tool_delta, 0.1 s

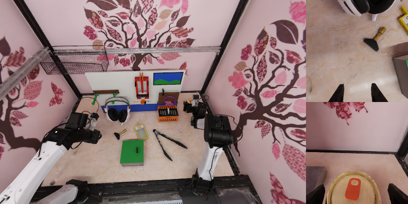R 302 711 626, -8 23 97, 100 -1 8, 91. L -312 645 315, 10 88 46, 98 0 -21, 38. Camera 817, 1 75 66, 100 -1 0

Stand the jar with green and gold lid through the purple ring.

R491497502500496502501 L500500500500500500501
